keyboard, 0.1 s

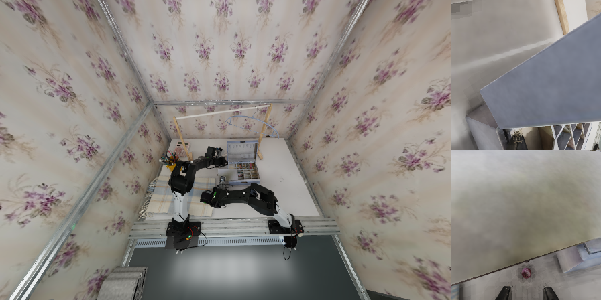R -16 851 372, 16 58 80, 98 -1 -19, 25. L 18 820 544, 78 58 24, 62 -74 -24, 0. Camera 886, 0 77 64, 100 0 0

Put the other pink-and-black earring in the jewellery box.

R> d2 f3 w6
